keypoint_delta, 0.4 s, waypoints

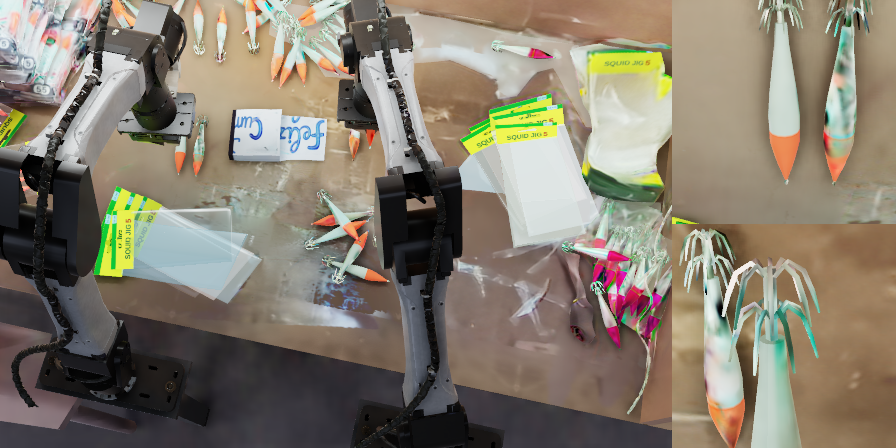R 54 1103 514, 0 100 -1, 100 0 -6, 15. L -246 1073 481, 0 100 -1, 100 0 -6, 20. Camera 1168, 0 95 31, 100 0 0

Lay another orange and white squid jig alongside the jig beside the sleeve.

R503533503507500499494500499 L500500500495500500504500500
